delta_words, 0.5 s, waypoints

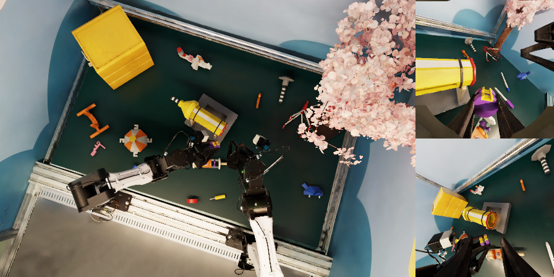R 102 1178 133, -25 53 81, 76 63 -18, 45. L 23 1266 138, 87 32 39, 49 -41 -77, 36. Camera 1404, 0 99 13, 100 0 0

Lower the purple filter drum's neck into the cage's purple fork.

R left 32 up 16 near 5 tipaway 6 cw 2 tipleft 19 open 1 L left 58 up 69 near 9 tipaway 19 cw 1 tipright 17 close 36
